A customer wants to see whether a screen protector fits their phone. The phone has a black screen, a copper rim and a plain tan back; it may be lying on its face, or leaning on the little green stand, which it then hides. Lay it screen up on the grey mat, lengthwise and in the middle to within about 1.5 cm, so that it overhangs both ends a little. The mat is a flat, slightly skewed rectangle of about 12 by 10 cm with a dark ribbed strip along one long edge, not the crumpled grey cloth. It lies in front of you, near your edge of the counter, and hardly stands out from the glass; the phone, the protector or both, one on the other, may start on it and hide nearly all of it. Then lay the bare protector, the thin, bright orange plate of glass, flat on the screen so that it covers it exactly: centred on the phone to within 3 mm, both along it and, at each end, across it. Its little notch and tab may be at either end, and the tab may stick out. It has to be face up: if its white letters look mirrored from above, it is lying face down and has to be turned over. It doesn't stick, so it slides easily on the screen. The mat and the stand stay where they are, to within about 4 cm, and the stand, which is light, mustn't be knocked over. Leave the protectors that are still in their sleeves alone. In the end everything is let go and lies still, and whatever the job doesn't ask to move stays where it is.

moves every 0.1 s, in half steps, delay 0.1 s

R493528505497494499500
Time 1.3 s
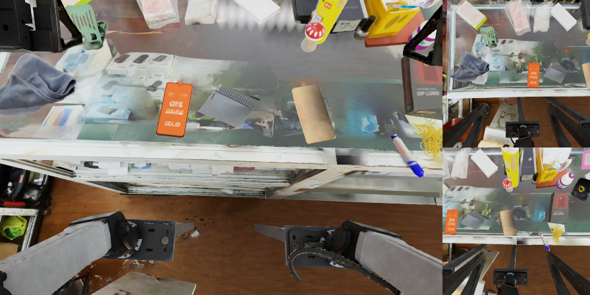C572 R574563307500589546600502497094 L440562311503588548600498497093

R485556510492490498500
R477578513492488498500
R475576517495488496500
R479570519502490496500
R486544519507494495500
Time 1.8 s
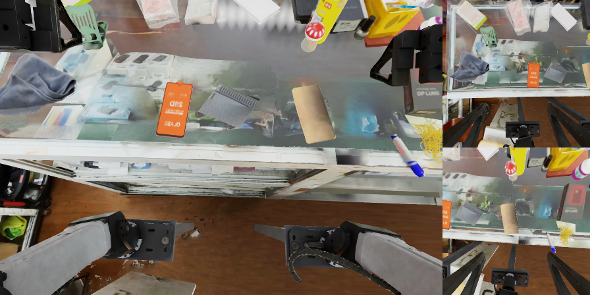C572 R570578308497593537600502503094 L440562311503588548600498497093

R486544519508494497500
R484548523508494497500
R480566521503494498500
R484550518503496498500
R486550522506498498500
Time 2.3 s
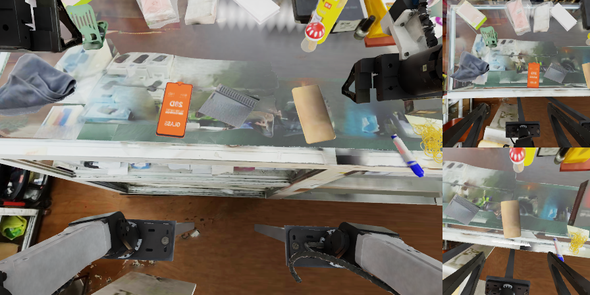C572 R567592309496594535600501509094 L440562311503588548600498497093

R485556525504498499500
R481574522502496499500
R485558520
R486560522502496499500
R487562523502496499500
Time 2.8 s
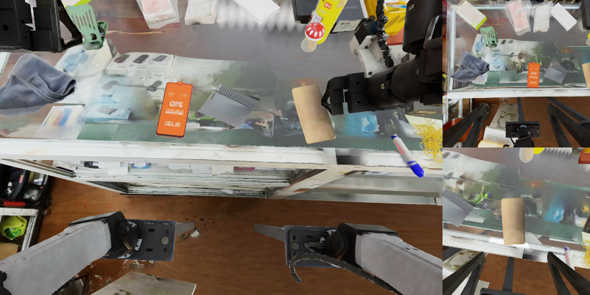C572 R563605312495594534599500513094 L440562311503588548600498497093

R485570520497496499500
R485564517497496499500
R490550517
R495538513503498501500
R497532509
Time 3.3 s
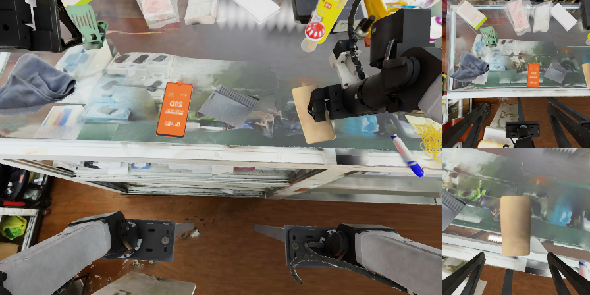C572 R561618314495595531599500516094 L440562311503588548600498497093

R497528507
R498524504
R497522502500498500500
R497522499
R497524499
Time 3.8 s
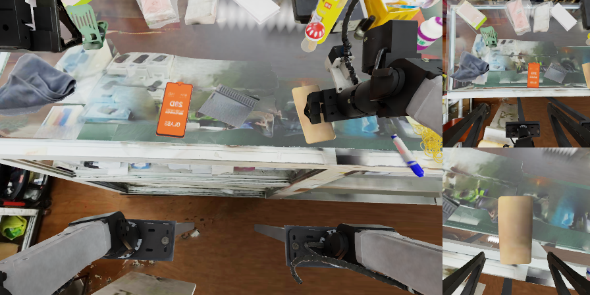C572 R561622315495594533599500516094 L440562311503588548600499497093

R496524498
R496516498
R496510498
R496506498
R498506497
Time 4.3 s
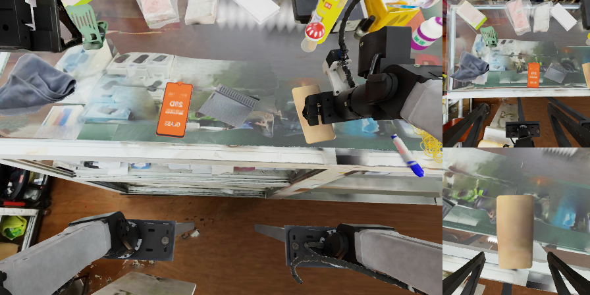C572 R561625315495594533599500516094 L440562311503588548600499497093

R497506495
R495508493
R495506493
R497506495
R495508493
R495508493
R495508493
R497508492
R497508492
R498506494
R498506494
R498504494
R497504495
R497504495
R498504494
R498504494
R499504496
R499504496
R499504496
R499504496
R500524493494498499500
R499538491494498499500
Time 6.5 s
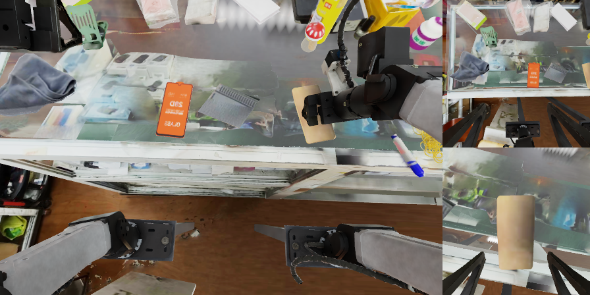C572 R561625315495594533599500517094 L440562311503588548600499497093

R499544491
R499538496
R499526506
R498520508
R498512508
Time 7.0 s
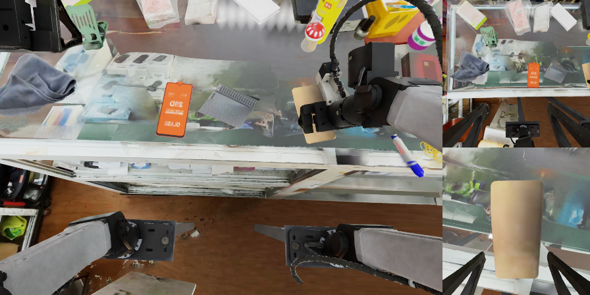C572 R561633313495595529599500517094 L440562311503588548600499497093

R499512506
R499512506
R499512503
R498514501
R498516501
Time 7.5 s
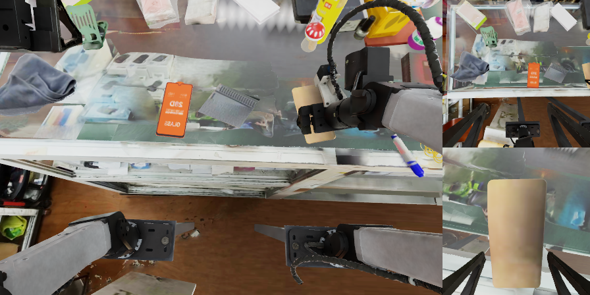C572 R561636314495595530599500517094 L440562311503588548600499497093

R498514501
R500510500
R499504503
R500504500
R499504498
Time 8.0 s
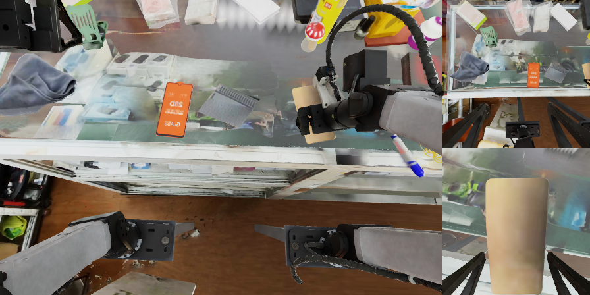C572 R561637314495595531599500517094 L440562311503588548600499497093

R501504497
R501504497
R501504497
R501504497
R501504497
R501504497
R501504497
R499504498
R498504497
R498504497498500501472
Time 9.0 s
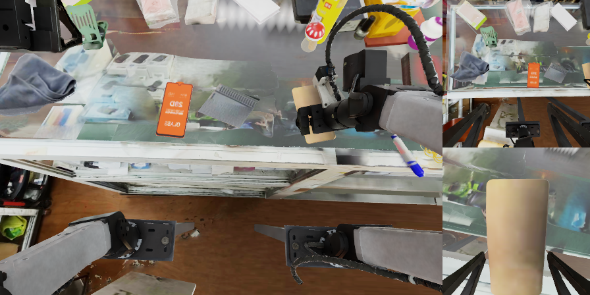C572 R561637314495595531598500517094 L440562311503588548600499497093

R498504497498500501472
R502504496497500499485
R501504494497500499488
R501504494497500499488
R501504494497500499488
R502502496
R503500498499500498490
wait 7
R502474506509500499490 L503500501500502490500
R503448515519500499490 L506500501501504480500
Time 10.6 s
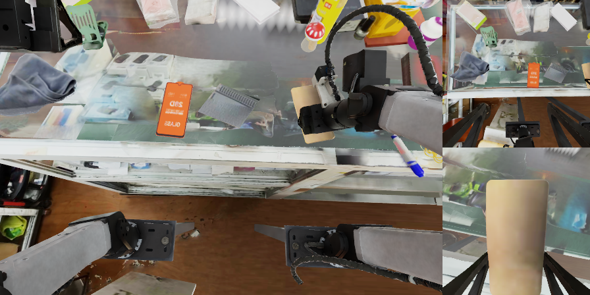C572 R560637314494595532598500518078 L440562311503588548600498497093

R499428520524500510490 L516502501501508466500
R493412529527500522490 L528504502500512454500
R477410530526500538490 L547504502500516447500
R463412528519498550490 L560504500502518443500
R443402527518494558490 L573506501501520441500
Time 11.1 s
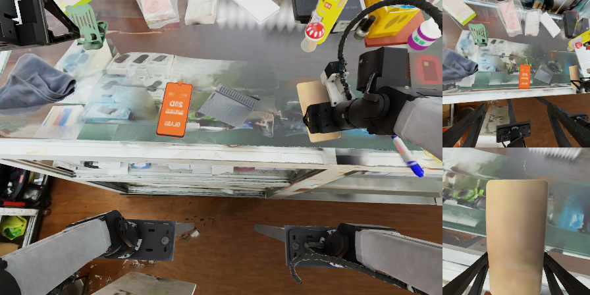C572 R561631313489593536598506517078 L441562312521585549598478496093

R430390526518494562490 L579506499502520438500
R420382521518494562490 L582502502503518440500
R414378515517494564490 L580500504504514442500
R427394514514496553490 L563492508507510454500
R426392512513496551490 L565486506508508456500
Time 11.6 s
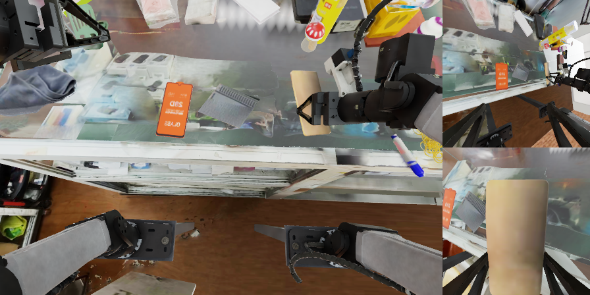C572 R552620313462585537592533518078 L453566311551574544585448489093

R422388507513498551490 L569482506510510454500
R426388509514498549490 L567482503508510458500
R420380506516496552490 L568482504507510457500
R417378506516496552490 L568482504508508456500
R419380505515496550490 L566482504507508457500
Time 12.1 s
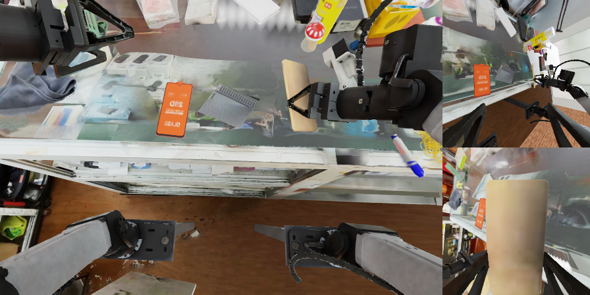C572 R542610312445575537583553517078 L463568313568561542571431486093

R416376504516494552490 L566478504508508456500
R417372506517496554490 L565476506510508454500
R422374507519496552490 L561478504509508457500
R420372504518494555490 L561474504508510456500
R420374499517494556490 L562470509511510452500
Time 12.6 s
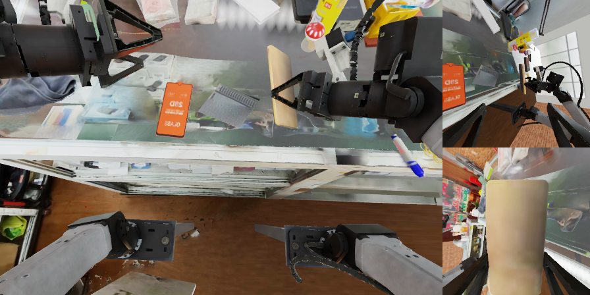C572 R529599310430561537570570516078 L474570313581544540553417484093

R426388495516492552490 L555470506509510457500
R427384492516492555490 L554468504510510454500
R429380492517492556490 L551460507513510452500
R438386494518492551490 L543462502513512459500
R445386494519490550490 L538454503515512461500
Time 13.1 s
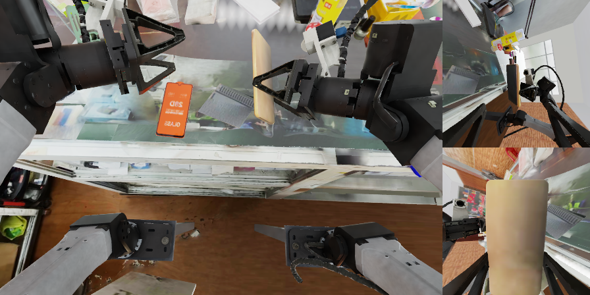C572 R517589308418543538551585514078 L484572313590522537530406485093

R451388495521492549490 L531448503518512463500
R456392492523490547490 L530458499515512465500
R462396490524490539490 L524464496512510472500
R470396491526490538490 L523460494514508478500
R474400491528490537490 L523462491515508483500
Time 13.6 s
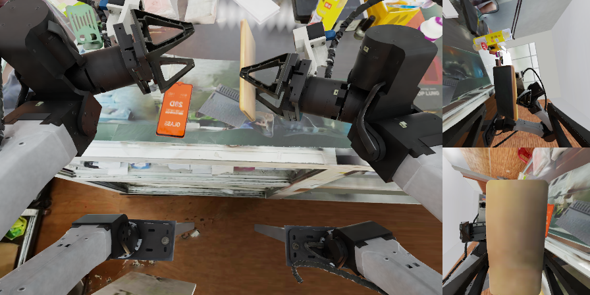C572 R510584308412527538533594511078 L489570315594503535510402482093

R477408487526490535490 L523472491511506485500
R477410487525490534490 L522480493508504487500
R477410487527490532490 L520484494507502488500
R483416490526490528490 L513486498506500491500
R485424489524492532490 L507490500505498494500
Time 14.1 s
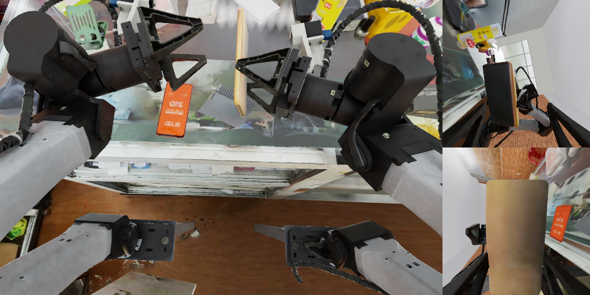C572 R507579308409513539520597512078 L494567313595495530501402478093

R487424487524492539490 L501492502505498497500
R488428486525492534490 L500494500
R492424488527492525490
R497416488530494519490
R495420486530494516490
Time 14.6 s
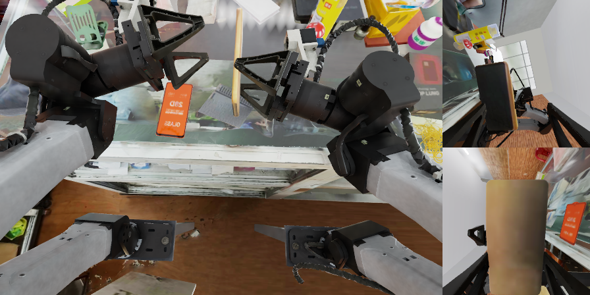C572 R505579308408503538508599511078 L494566314595493530500403477093

R495430486528494512490
R497436488527494511490
R497440488524494510490
R497442488523494509490
R497444488523494509490
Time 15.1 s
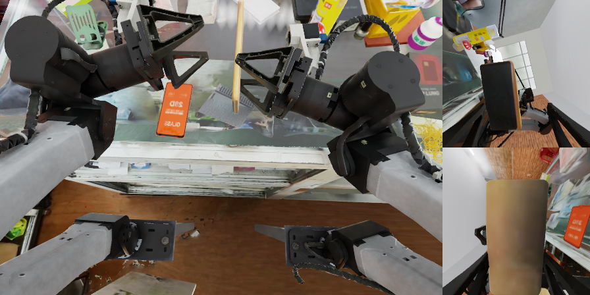C572 R505577308408500538505599514078 L494566314595492531500403476093

R497444488523494509490
R497444488523494509490
R497444488523494509490
R497444488523494509490
R497444488523494509490
R497446488522494507490
R498452489519496506490
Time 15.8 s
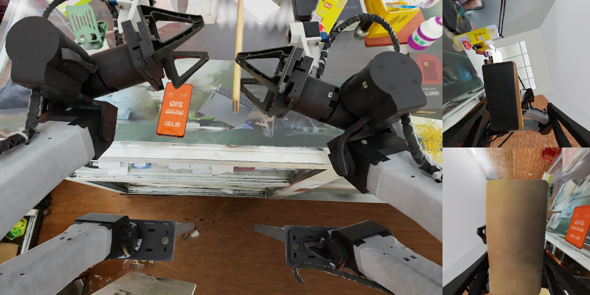C572 R505575308407498537504599516078 L494566314595492531500403476093

R498458494516498506490
R498460494515498504490
R499462496515498504490
R499464496515500504490
R501464497515500504490
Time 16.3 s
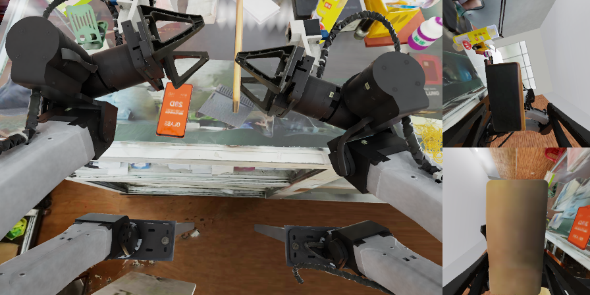C572 R505574307407496536503598517078 L494566314595492531500403476093

R501466497514500503490
R501466497512500504490
R501466497512500504490
R501468497512500504490
R501468497512500504490
R501468497512500504490
R501468497512500504490
R501466497512500504490
R501468497512500504490
R499476498509500503490
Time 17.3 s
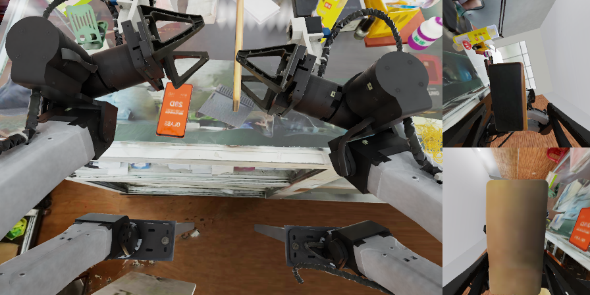C572 R505572307407495536502598520078 L494566314595492531500403476093

R500486500506500501490
R500490500
R500490500
R500490500
R500490500
R500492500
R499492503
R499494503
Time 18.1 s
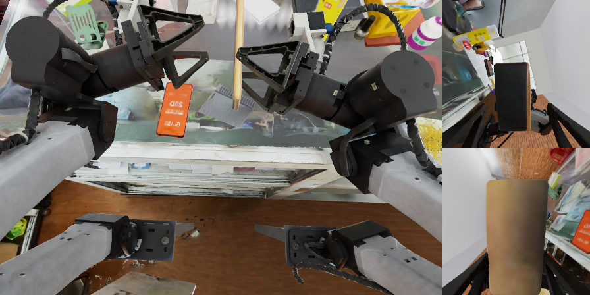C572 R505570307407493535501597522078 L494566314595492531500403476093

R499496503
hold
hold
R500498500 L519508499498500501500
R500500500 L533512499496500501500
L539516500
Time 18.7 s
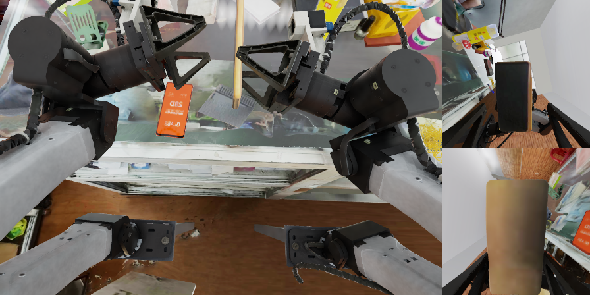C572 R505570307407493535501597523078 L496566313595492530499403477093

L531512506497494502500
L523506509498492501500
L519500506501492502500
L515496504503494501500
L509494503504494499500
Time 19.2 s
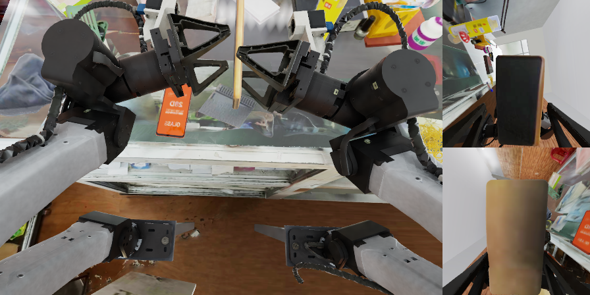C572 R505570307407493535501597523078 L503569312595494529500402481093

L508490502506496498500
L510490500506496498500
L513488498506498498500
L512490499506496498500
L506490501506496498500
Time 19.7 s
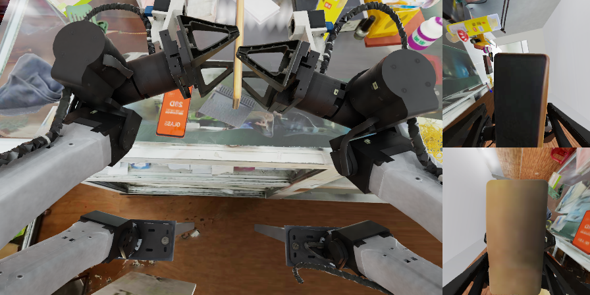C572 R505570307407493535501597523078 L506569312595494530499402482093

L499490503507496500500
L497490502507498500500
L497490502507498500500
L497490502507498500500
L497490502507498500500
L497490502507498500500
L497490502507498500500
L498490501
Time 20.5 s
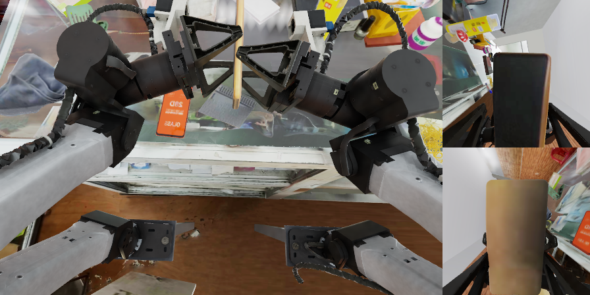C572 R505570307407493535501597523078 L506569312595494531500402481093

L498490501
L498490501
L498492501
L500492500
L500492500503500498472
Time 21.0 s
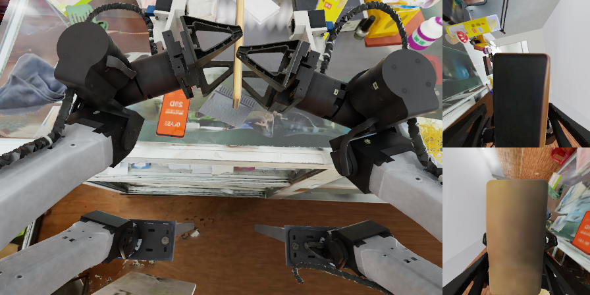C572 R505570307407493535501597523078 L506569312595494531500402480093

L500492500503500498472
L500494500500500500485
R502496499 L500496500500500500487
R502496499 L498496501500500500487
R500496500 L498496501500500500487
R500496500
R502496499 L499496498
R502496499
R500496500 L502496499
R502496499 L501496497
R502496499
R500496500
R500496500
R502496499
R502496499
R500496500
hold
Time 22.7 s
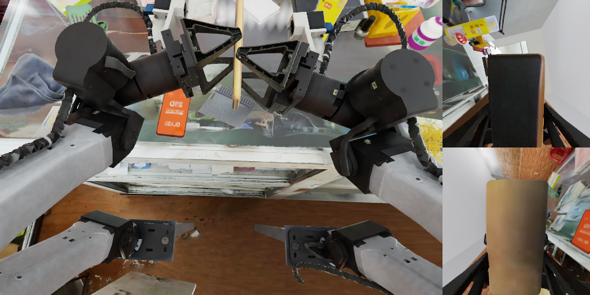C572 R505570307407494535502598522078 L506568312595493531500402479079

hold
hold
R500498500501500502516
R500498500501500502516
R500498500501500502512
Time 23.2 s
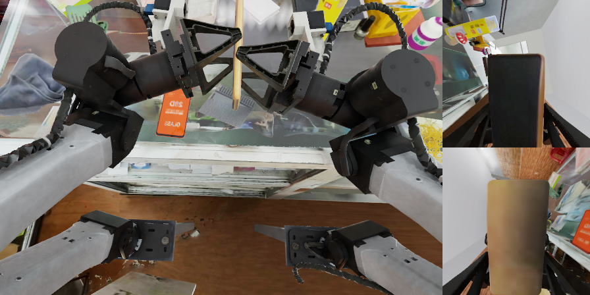C572 R505570306407493535501597523087 L506568312595494531500402480079

R501504502 L500492500
R501504502 L500492500
R501504502 L500492500
R526504499 L489492502508506502490
R551504497 L480490506513510505490
R566512494497496485500 L483490514523518513490
R563528486494492470500 L493494524531524520490
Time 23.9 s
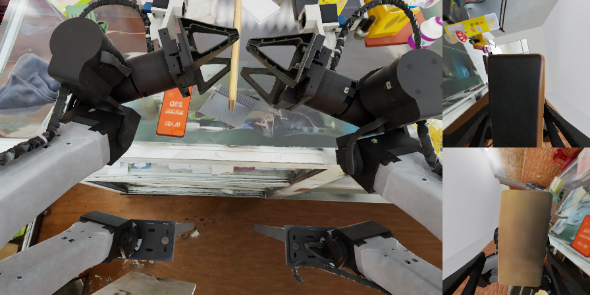C572 R510567307408490537501596529093 L505568312596495528501402478079

R554556480486486459500 L505500525537532526490
R551578479480484453500 L510508525541536528490
R552608477472484452500 L509524523541536528490
R550626471469484451500 L509536523538538527490
R546634464468486449500 L507550522536538528490
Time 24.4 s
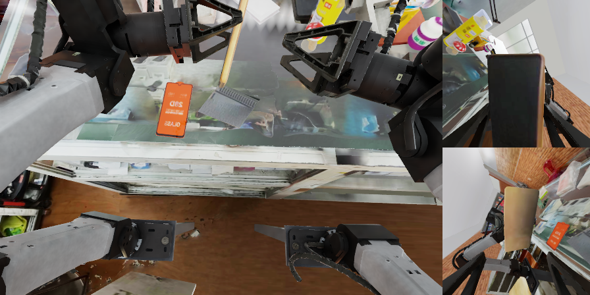C572 R522566309408509538524589539093 L506566320599505511510411456079

R545636460469486448500 L507560517534538528490
R532632454471486454500 L506570505532540529490
R519626453472488463500 L505578497529542529490
R506598452473490478500 L506580491532544529490
R502566460474494491500 L507584488532544529490
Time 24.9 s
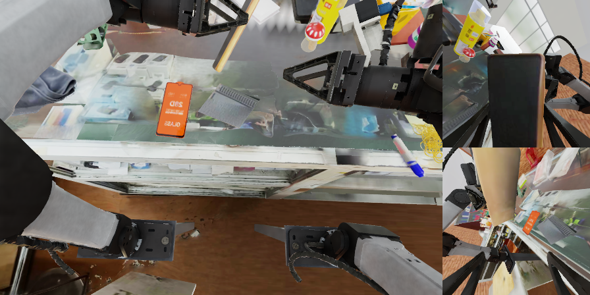C572 R528582308413536535548579539093 L508574329597523496515426434079

R498550465473496499500 L505584482530544530490
R497542468472496505500 L505580475528544527490
R497538471470498506500 L503576479528542527490
R497538471470498509500 L501576484527540525490
R495536472470498509500 L500580486525538526490
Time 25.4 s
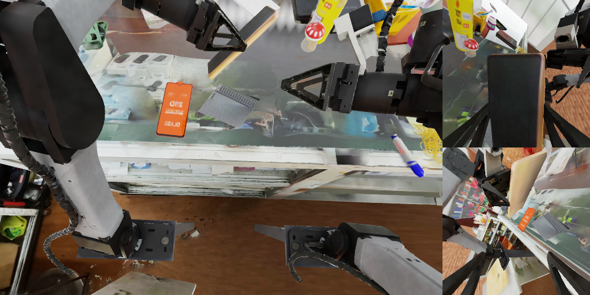C572 R529584307415540534552575541093 L509588332587546482510448415079

R495536472470498509500 L500584486525538526490
R495536472470498509500 L499586484525538526490
R495536472470500509500 L497588485526538528490
R495536472468500510500 L493588483526538528490
R495536472468500510500 L491588484528536527490
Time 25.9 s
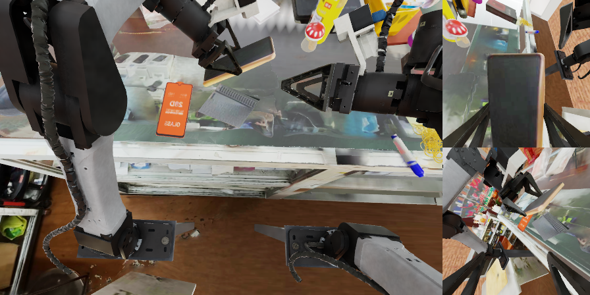C572 R529584307415540534552575542093 L509603331572565477497469405079

R495536472468500510500 L488588482528536527490
R495536472468500510500 L484594477525536529490
R495536472468500510500 L483586475528536530490
R495530475470500509500 L482578474529536529490
R496518481477500509500 L479568473531536527490
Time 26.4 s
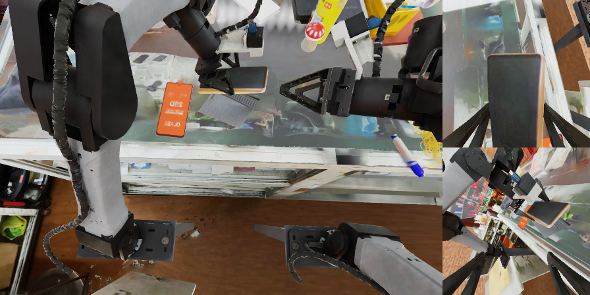C572 R529587305415541532551578537093 L507619329553582478480486403079

R498506487487498506500 L479548476534534525490
R498502489492498506500 L485518486528526517490
R498502489493498505500 L490510492521518510490
R497500492493498505500 L494512495513514505490
R497498492495498503500 L492520488506510505490
